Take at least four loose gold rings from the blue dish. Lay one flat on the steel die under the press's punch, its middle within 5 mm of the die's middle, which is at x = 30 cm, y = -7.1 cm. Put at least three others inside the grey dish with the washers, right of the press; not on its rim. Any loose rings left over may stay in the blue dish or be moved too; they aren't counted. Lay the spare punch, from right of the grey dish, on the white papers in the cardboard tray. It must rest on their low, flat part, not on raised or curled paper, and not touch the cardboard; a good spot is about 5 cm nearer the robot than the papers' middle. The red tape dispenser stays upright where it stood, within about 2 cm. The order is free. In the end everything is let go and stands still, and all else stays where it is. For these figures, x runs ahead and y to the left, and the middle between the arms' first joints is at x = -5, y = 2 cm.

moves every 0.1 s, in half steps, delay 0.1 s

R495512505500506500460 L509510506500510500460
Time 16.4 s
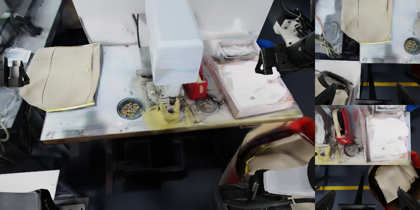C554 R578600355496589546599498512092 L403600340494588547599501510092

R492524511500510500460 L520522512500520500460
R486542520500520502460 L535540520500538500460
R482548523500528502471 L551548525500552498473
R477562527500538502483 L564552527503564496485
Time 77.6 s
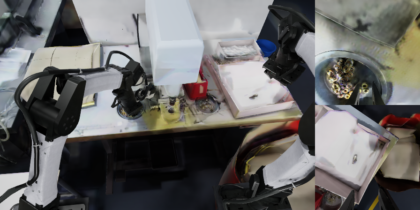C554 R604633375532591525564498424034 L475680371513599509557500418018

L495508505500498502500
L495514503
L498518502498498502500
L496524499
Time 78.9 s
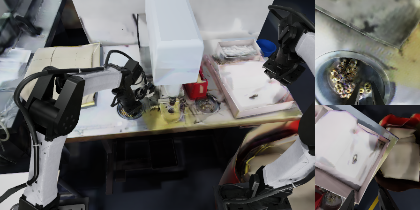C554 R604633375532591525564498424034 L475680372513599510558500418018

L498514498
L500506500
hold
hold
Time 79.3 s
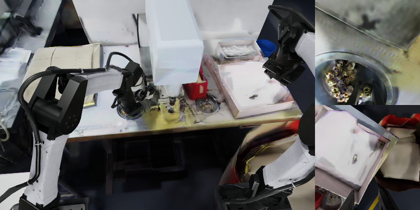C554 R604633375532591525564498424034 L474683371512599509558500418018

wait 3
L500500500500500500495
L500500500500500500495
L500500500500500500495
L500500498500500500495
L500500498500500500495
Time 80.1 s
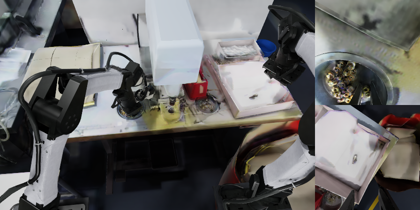C554 R604633375532591525564498424034 L474683371512599509558500418011

L500500498500500500495
L500500498500500500495
L500478500502500498495
L500458500507498495507
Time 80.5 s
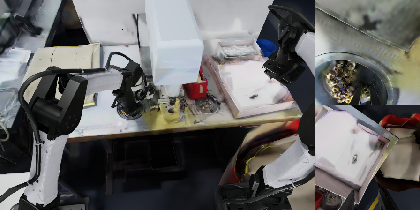C554 R604633375532591525564498424034 L474683372512599509558500418010

L499416496512494492500
L494372489516490489500
L497358469528478478500
L500372451540470470500
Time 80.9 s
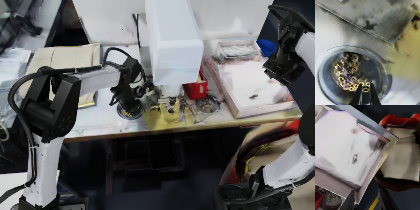C554 R604633375532591525564498424034 L474674371515598514560503420011

L502418429540464466500
L504456416536462468500
L507480410532460467500
L505488412532458467500
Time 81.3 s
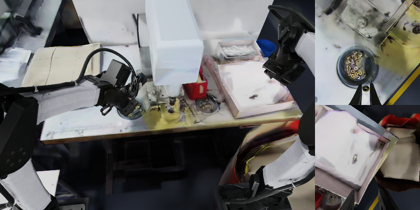C554 R604633375532591525564498424034 L476660365529585544573510432011

L515488423534456467500
L524488431536456468500
L558498457531458471500
L581506477529458474500
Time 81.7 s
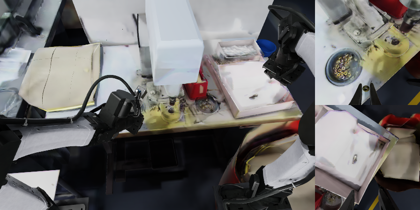C554 R604633375532591525564498424034 L484657354536565567584508447011

L601518501524460478500
L609524514519462483500
L621504531517468485500
L628492534513474486500
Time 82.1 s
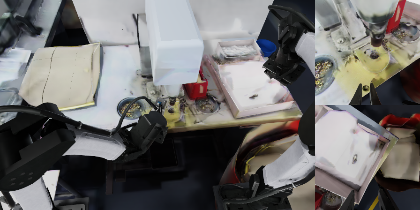C554 R604633375532591525564498424034 L505663353532553579591505459011

L630496532504482490500
L631504528497490495500
L631506542492494497500
L629502554491496494500
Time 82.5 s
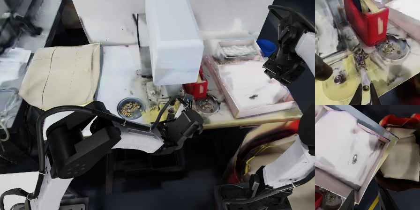C554 R604633375532591525564498424034 L527665360527552581594505466011

L612500580491498492500
L593500597489500492500
L565524586489500496500
L538548575490498498500
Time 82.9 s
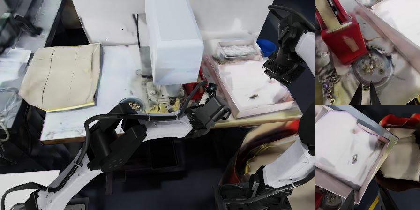C554 R604633375532591525564498424034 L547667372527557578594502466011

L518562540491500503500
L512566512491502503500
L506540499493502503500
L506512501
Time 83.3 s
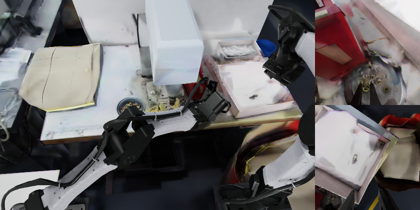C554 R604633375532591525564498424034 L550677379525560576594503467011

L504496501
hold
hold
hold
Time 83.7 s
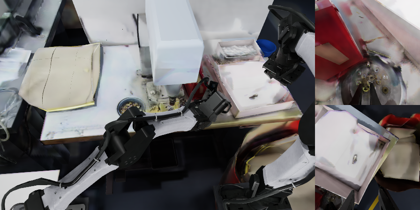C554 R604633375532591525564498424034 L550677379525561575594502467011

hold
hold
hold
L500502500500500500514
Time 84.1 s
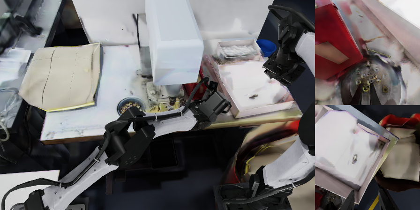C554 R604633375532591525564498424034 L550677379525561575594502467011

L500502502500500500507
hold
hold
hold
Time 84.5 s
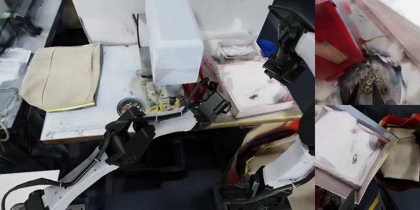C554 R604633375532591525564498424034 L550677379525561575594502467018

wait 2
L495482493
L492464485
L478446452
L467426419
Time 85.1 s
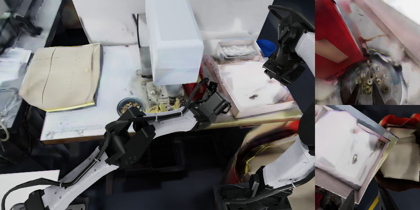C554 R604633375532591525564498424034 L550677379525562575594502467018

L444422397
L441422380505500495500
L417430391505500495500
L393436411505498495500
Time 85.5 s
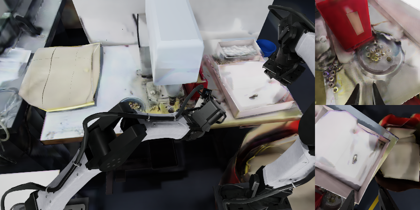C554 R604633375532591525564498424034 L540672364524564573594503466018

L374446432505496497500
L366456441505496497500
L361462458
L356468474502498498500
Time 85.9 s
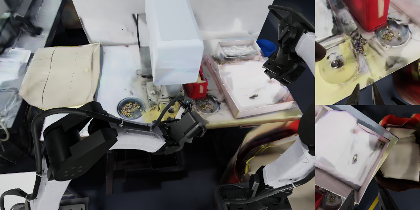C554 R604633375532591525564498424034 L521668352525563573594502466018

L352472501500500500500
L354476514498502502500
L362486525489506504500
L369494531481510507500
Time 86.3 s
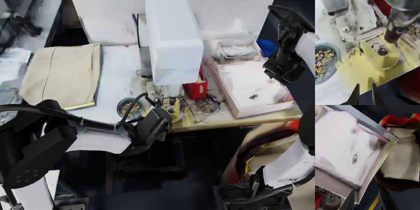C554 R604633375532591525564498424034 L496665354522565573596501471018

L394506539465514512500
L420514541453518514500
L457508550452520510500
L482506560457520505500
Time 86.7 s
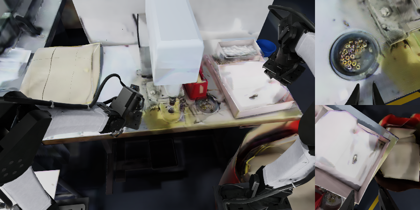C554 R604633375532591525564498424034 L474669362512582555596504472018

L488530545461516505500
L490548535465514504500
L497550520475510504500
L498544512486508502500
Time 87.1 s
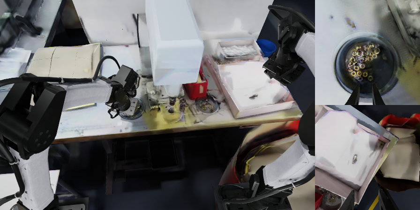C554 R604633375532591525564498424034 L470675370509594534595502469018

L504522503494506501500
L504504501498506500500
L504494501
L502492500
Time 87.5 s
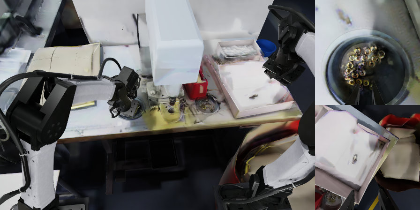C554 R604633375532591525564498424034 L470680371508595529595502468018

L502494498
L500494498
L500494500
L500494500
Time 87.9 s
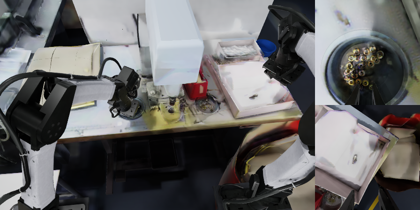C554 R604633375532591525564498424034 L470680371509595529594501466018

L500494500
L500494500
L500494500
L500494500
L500494500
L500494500
L500494500
L500494500
L500494500
L500496500
L500496500
L500496500
hold
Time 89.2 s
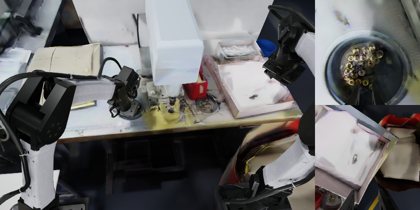C554 R604633375532591525564498424034 L470680371509595528594501466018

hold
hold
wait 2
L498504500500500500495
L497508504498498500495
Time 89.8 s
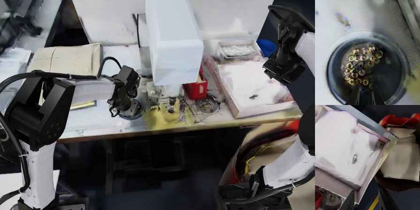C554 R604633375532591525564498424034 L470679371509595529594501466017

L497510504498498500495
L497514504498498502495
L499516504498500502495
L499520504496500501495
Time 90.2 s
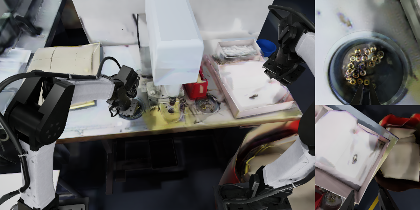C554 R604633375532591525564498424034 L470679371509595529594501466007

L499524504
L502528502
L502526502
L502526502
L502528500
L502528500
L502528500493500503500
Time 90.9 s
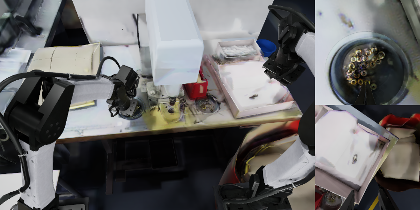C554 R604633375532591525564498424034 L469679372509595529594501466000

L500524500
L502512502
L502506500
L500506498
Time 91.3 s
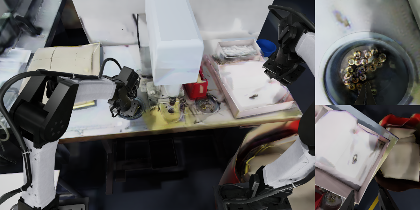C554 R604633375532591525564498424034 L470682372509596528594501466000

L498506498
L499506496
L499504496
L499504496
L499506496
L499504496
L499504496
L499504496
L499504496
L499504496
L498504498
L498504498
L500504498
L498504498
L498504498
L508504499500502500500
L516504499
L522504500502504498500
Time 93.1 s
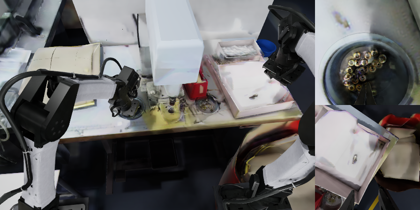C554 R604633375532591525564498424034 L470682372508596527594501466000

L526504502502506498500
L534504502502506498500
L540504501502508498500
L539502496502508498500
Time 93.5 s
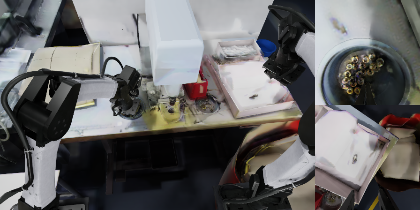C554 R604633375532591525564498424034 L472682374509596528594501465000

L535502496502508498500
L527498494502506498500
L523494496
L521486497505504497500
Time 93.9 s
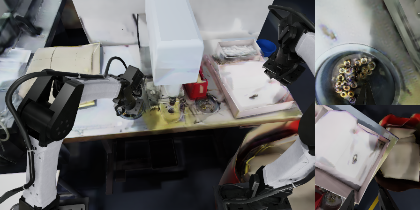C554 R604633375532591525564498424034 L474682374510595528593501464000

L520478499507504497500
L520470499507504495500
L520464499509504495500
L519452495509504495500
L516442489509504495500
L516442491509504495500
L515444496511504494500
L516444503514502492500
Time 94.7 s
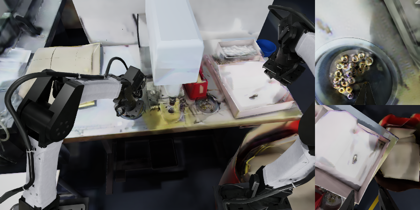C554 R604633375532591525564498424034 L474681372509596526593501463000

L515444505514502492500
L517444505514502492500
L517444507514502492500
L517448509514502492500
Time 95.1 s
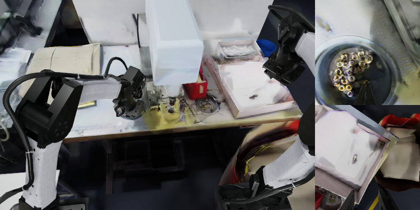C554 R604633375532591525564498424034 L475679371510596527593501462000

L511462508509500493500
L505482505505500497500
hold
hold
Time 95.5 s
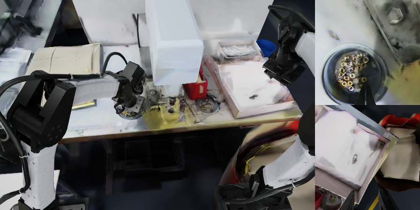C554 R604633375532591525564498424034 L476674373513594531592500462000

hold
L500502498502508500519
L500502498502516500519
L499500496504530499511
L498494500509544497500
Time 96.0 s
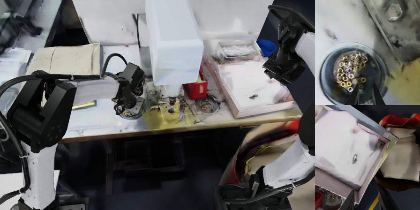C554 R604633375532591525564498424034 L477675372514594531591500459019

L496492499511554498500
L494492501510562500500
L489494502512564500500
L492494501512568498500
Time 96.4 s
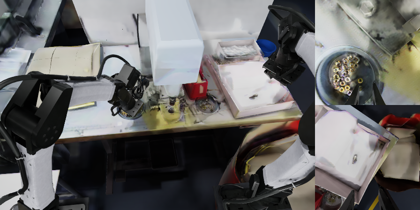C554 R604633375532591525564498424034 L478675371524592530578500437019

L494494499512568498500
L496492501513570496500
L495500503511564496500
L495508503507560497500
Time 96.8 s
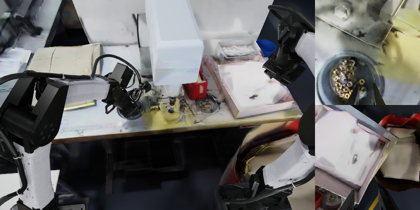C554 R604633375532591525564498424034 L477675370534591525554503416019

L493524507498542500500
L495536517494526501500
L496534522494514501500
L493528517494508501500
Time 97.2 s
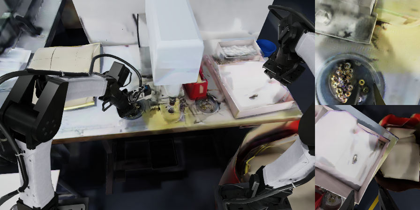C554 R604633375532591525564498424034 L477677370538591517537502407019

L495516517
L495512517
L493514515
L494516513
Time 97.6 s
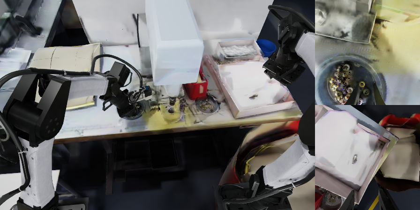C554 R604633375532591525564498424034 L477678370538591516535501406019

L494514511
L497508506
hold
hold
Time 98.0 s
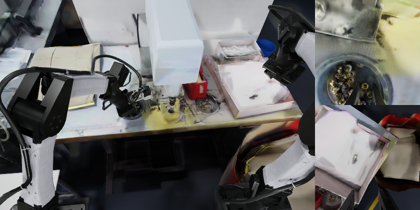C554 R604633375532591525564498424034 L476680372538591514534500406019

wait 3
L498504502
L495506505
L495508505
L497510504500498500500
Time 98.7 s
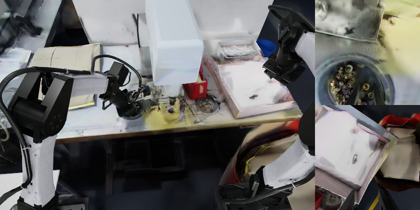C554 R604633375532591525564498424034 L475680372538591514535500406019

L500512502498498502500
L500514500
L500510502
L500504500
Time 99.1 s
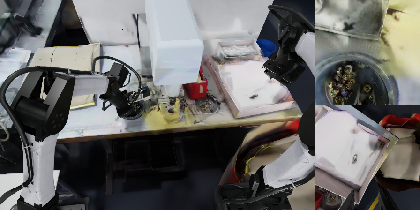C554 R604633375532591525564498424034 L475682372538592513535499406019

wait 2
L500502502500498500495
L502500502500498500495
L502502500500500500494
L500502500500500500495
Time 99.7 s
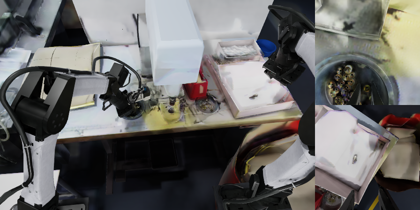C554 R604633375532591525564498424034 L475682372538592513535499406014

L500500500500500500495
L500502500500500500495
L500500500500500500495
L500500500500500500495
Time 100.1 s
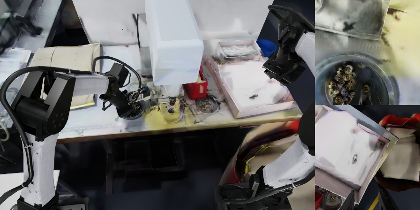C554 R604633375532591525564498424034 L475682372538592513535499406010

L500486500504498499507
L502470502507498497500
L499434496507494495500
L494398489509490493500
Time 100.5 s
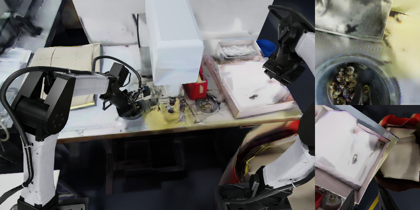C554 R604633375532591525564498424034 L475682373538591514535499406010

L499372480519476485500
L503364470526464478500
L508402453525454474500
L514440442523450473500
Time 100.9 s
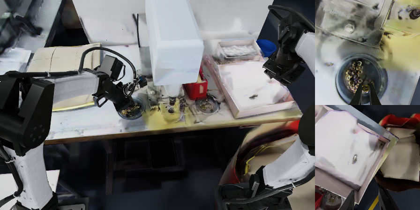C554 R604633375532591525564498424034 L475663372545583534549509413010

L520472430519448473500
L516486430517446474500
L514488440517444472500
L517488448519442471500
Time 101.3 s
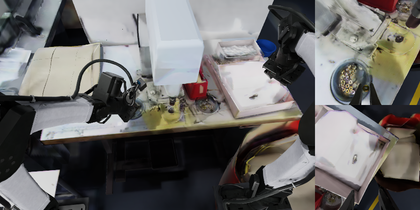C554 R604633375532591525564498424034 L481660364548570553566511426010

L525490458521440469500
L530492465521438469500
L551496484523438469500
L565514501521438471500
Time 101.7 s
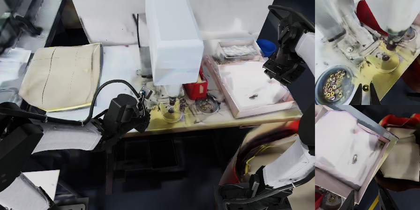C554 R604633375532591525564498424034 L493655358547550573582506444010

L565532513516444478500
L566516527518450477500
L542510529515460484500
L523522522509472495500
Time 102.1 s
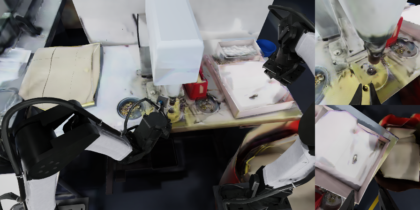C554 R604633375532591525564498424034 L509663360534538586593499464010

L504526515504480503500
L504526511502488502500
L504516503502492502500
L502510498502494502500
